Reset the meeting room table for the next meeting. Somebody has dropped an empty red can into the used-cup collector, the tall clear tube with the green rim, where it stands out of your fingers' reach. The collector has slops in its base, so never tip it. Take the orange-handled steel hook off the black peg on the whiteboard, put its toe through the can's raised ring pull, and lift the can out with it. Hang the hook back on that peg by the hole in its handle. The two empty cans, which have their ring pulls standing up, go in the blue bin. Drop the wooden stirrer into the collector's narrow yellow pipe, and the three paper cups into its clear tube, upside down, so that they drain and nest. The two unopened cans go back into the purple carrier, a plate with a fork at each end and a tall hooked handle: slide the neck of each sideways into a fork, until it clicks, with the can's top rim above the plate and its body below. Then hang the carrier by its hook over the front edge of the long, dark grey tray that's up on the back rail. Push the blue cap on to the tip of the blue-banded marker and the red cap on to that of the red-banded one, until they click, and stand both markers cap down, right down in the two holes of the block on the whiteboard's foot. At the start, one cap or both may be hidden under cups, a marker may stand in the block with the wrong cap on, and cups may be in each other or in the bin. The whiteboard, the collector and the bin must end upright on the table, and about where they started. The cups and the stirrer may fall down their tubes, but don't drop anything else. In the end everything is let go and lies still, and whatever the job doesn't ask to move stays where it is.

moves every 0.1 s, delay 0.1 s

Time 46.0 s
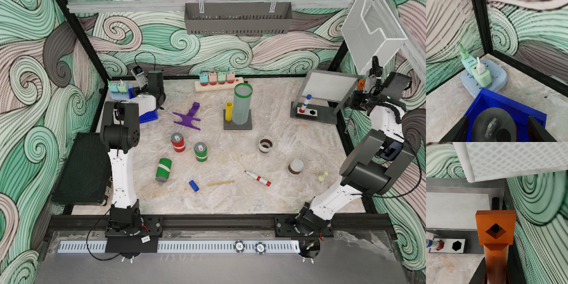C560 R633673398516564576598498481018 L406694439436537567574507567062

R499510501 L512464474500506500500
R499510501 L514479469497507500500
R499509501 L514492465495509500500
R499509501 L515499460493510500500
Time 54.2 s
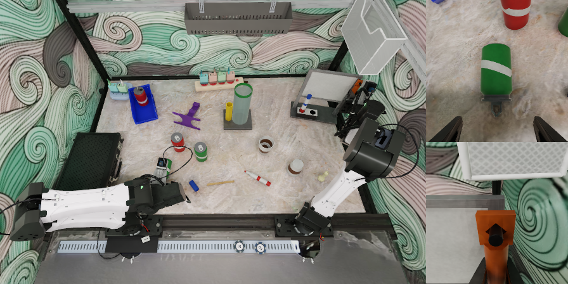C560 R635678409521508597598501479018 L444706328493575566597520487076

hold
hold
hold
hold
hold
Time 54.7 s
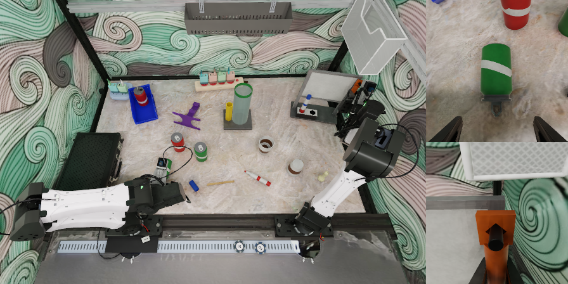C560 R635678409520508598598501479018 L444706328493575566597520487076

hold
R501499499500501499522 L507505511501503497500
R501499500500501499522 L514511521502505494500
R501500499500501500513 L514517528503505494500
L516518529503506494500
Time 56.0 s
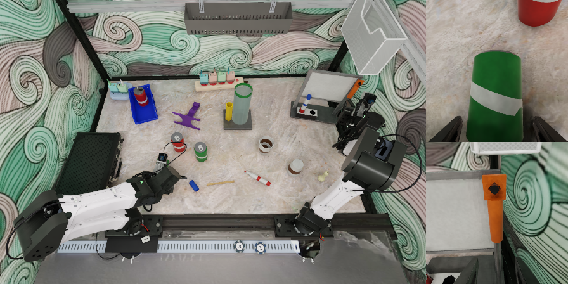C560 R630682393524515596597504476039 L440718339490575565597521490076

R476508469489506503507 L508498503501501497495
R476511468488507504507 L505498502501501498495
R477515466487508505500 L504499501500501498492
R477517464486508505500 L502499500500500499492
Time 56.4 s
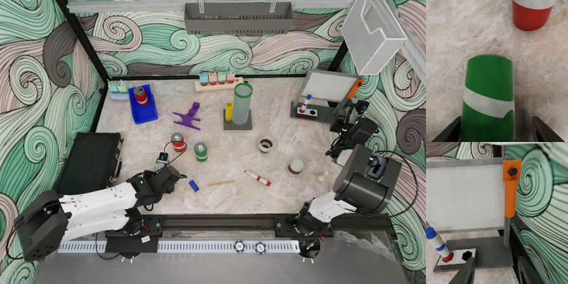C560 R620682384527523594596504472046 L441718339493575566598519489069

R478518463486509505500 L501499500500500500492
R479519463486509506500 L501499500500500500492
R479521462485510506507 L500499500500500500492
R479523460485511506507 L500499500500500500492
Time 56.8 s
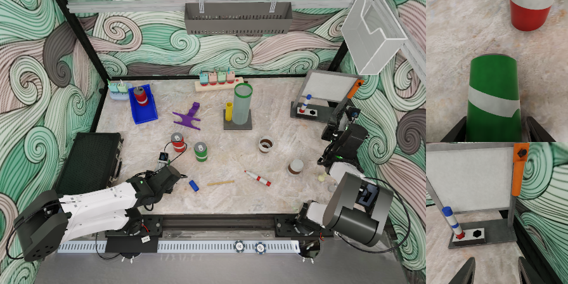C560 R611683374530531590594503467049 L441718339493575566598519489057

R480524460485511506500 L500499500500500500492
R481526458485512506500 L500499500500500500492
R483526457485514506500 L500499500500500500492
R485526458486514505500 L500499500500500500495
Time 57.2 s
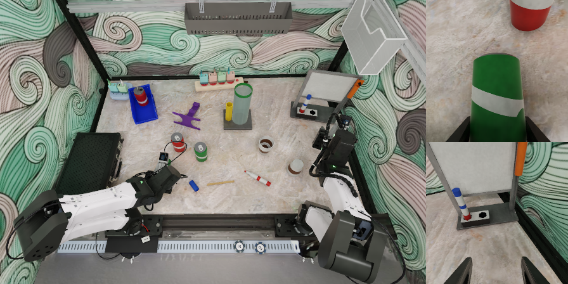C560 R601686364534540585592503462052 L441718339493575566598519489052

R486526456486515505507 L500499500500500500495
R486527454486516505507 L500499500500500500506
R489526457488515505500
R489527457489516505500 L500491498498504503500
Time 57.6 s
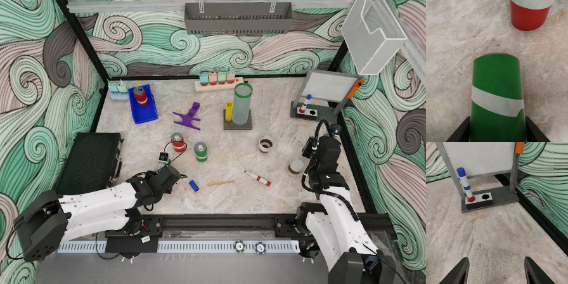C560 R591688355537546581590505456059 L441718339493575565598519488052

R490528456489517506500 L500483496496508506500
R490526458490516505500 L500480495495509507500
R491522459491516505507 L495478501494511510500
R490518460493516506507 L489480506492512512500
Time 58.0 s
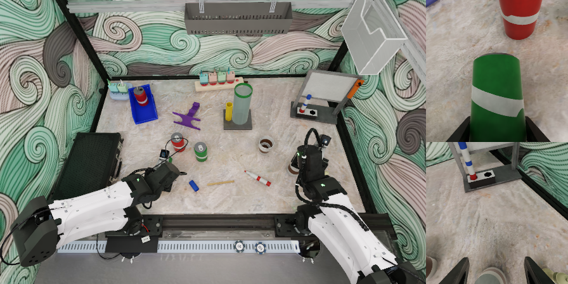C560 R582696346537556574587507451062 L443711339496576564596521481052

R490512464495514505500 L487481510493512512500
R487507470494509501500 L488484512492513512500
R485504475494505496500 L488489512492514513500
R481502479494501494500 L487492513491514514500
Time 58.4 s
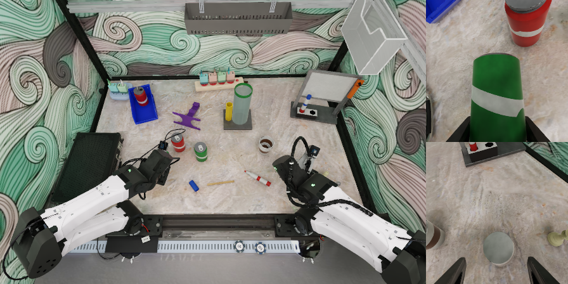C560 R571701338533565569587507452065 L438704344492580560592529474052

R493498485497503494500 L485490516490515515500
R507493491501506496500 L484488520489516516500
R515490496503507497500 L483486524488517517500
R514489498503505496500 L484485525488519517500
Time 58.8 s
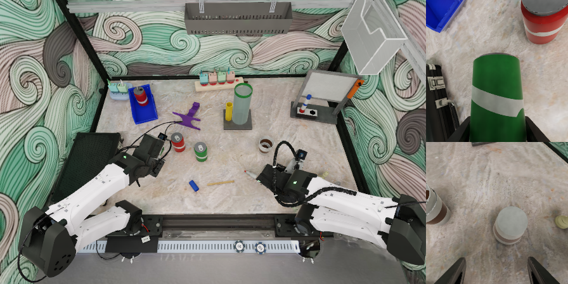C560 R566703334533567566588503453065 L431700351485584552584539461052

R513490499502504495500 L484488524487519518500
R512490499502503494500 L484489524487519518500
R510491499502503495500 L485490525486519518500
R508494498501502496500 L485491526486518517500
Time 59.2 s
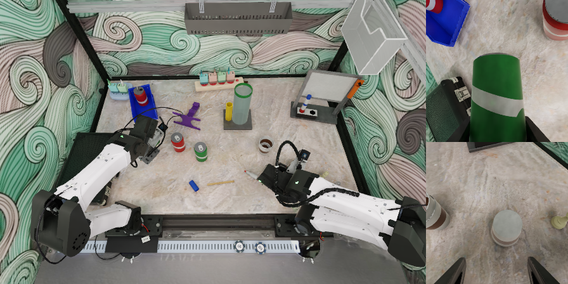C560 R568701334536565567587503450065 L426695360478587545569546444052

R505497498 L486491527486518518500
R503499499 L486492527486518518500
L485493527485517519500
L484494528485516519500
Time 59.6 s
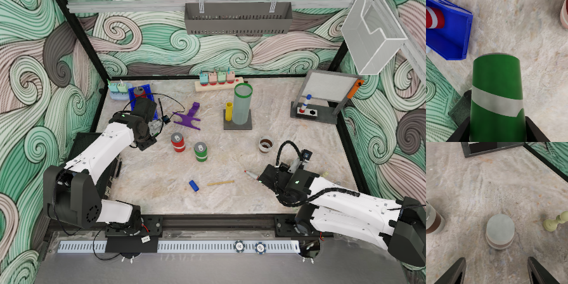C560 R570701334538564567586501449065 L423691370472588538551547428052

L484495528485516520500
L485495528485516520500
L485495527485516520500
L484495528484516520500
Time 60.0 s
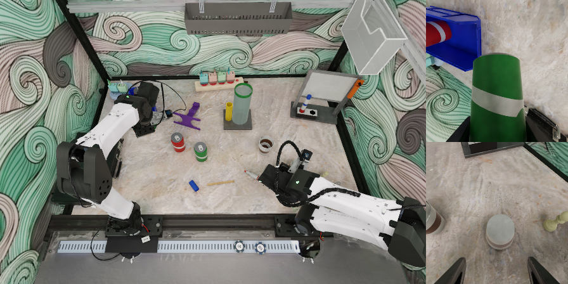C560 R570701334538564567586501449065 L421688381462587532530545416052

L483495528484516520500
L483496528483516520500
L483496527483516521500
L483496526483515521500
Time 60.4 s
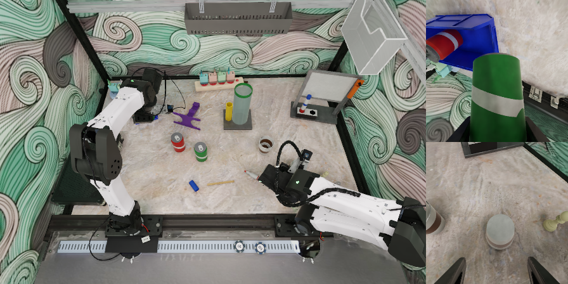C560 R570701334538564567586501449065 L418685393453583529509538408052

L483497526483515521500
L482496526482515521500
L482497527482515521500
L482497527482516521500
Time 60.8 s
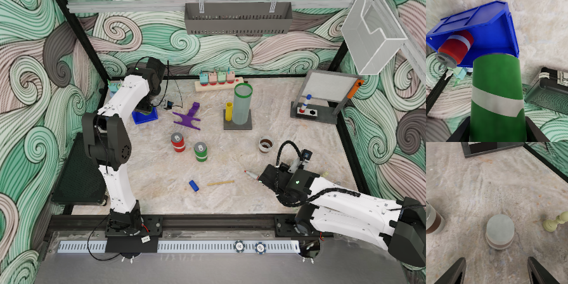C560 R570700334538564567586501449065 L416682404443577528489527404052

L483497529483516521500
L484496532484515521500
L486503537488513519500
L487510539492510517500
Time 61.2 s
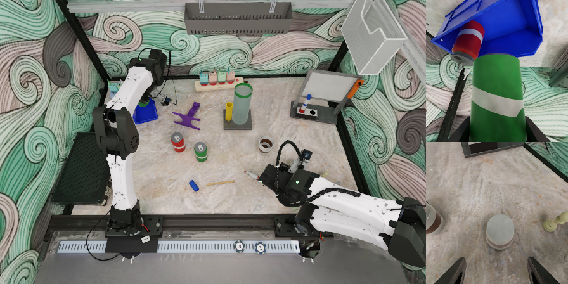C560 R570700334538564567586501449065 L413678416435570531471514405052

L489514525493507513500
L490526516495504509500
L492536508496502507500
L493545505497500505500
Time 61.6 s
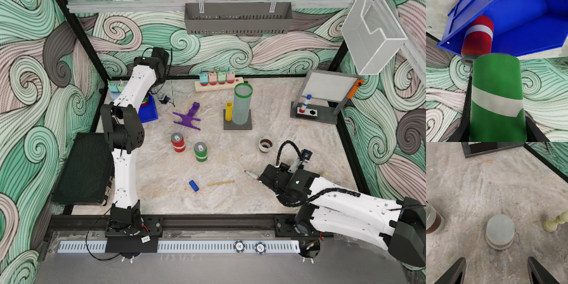C560 R570700334538564567586501449065 L412684422432566532464507407052

L493545503498500504500
L494537505500499503500
L494532503499499503500
L493527502499499503500
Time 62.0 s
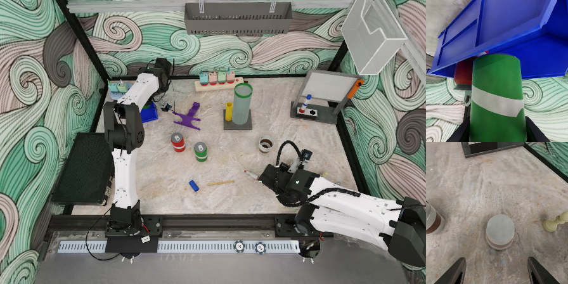C560 R570700334538564567586501449065 L412694422431566531463505407052

L493527498497499503500
L492527496496499504500
L493524496496499504500
L493524497496498503500
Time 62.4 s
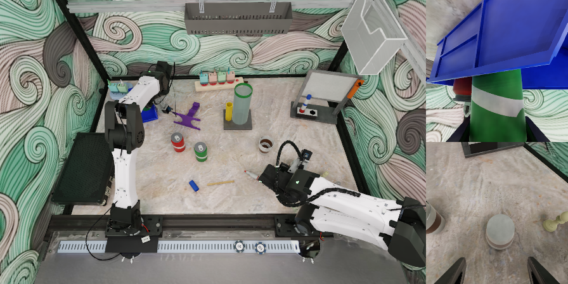C560 R569701334538564567586501450065 L412698422431566531463505407052

L493524496495498503500
L493525496495499503500
L493522495496499503500
L493519495496498503500
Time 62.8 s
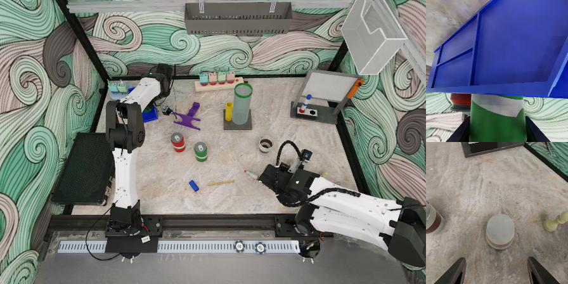C560 R569701334538564567586501450065 L412701421431566530462503407052

L493516496497498503500
L493514497497498503500
L493514497497499503500
L493514497497499503500
